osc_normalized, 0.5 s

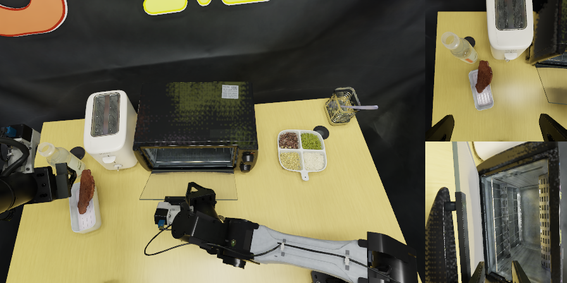R 262 86 161, 79 30 -53, 58 -11 81, 29. L 275 378 316, 49 0 -87, 2 -100 1, 92. Camera 75 38 835, 44 -3 -90, -9 -100 -1

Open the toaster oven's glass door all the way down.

[-0.149, 0.011, -0.388, -0.046, -0.157, 0.021, 0.36, 0.000, 0.000, 0.000, 0.000, 0.000, 0.000, -1.00]
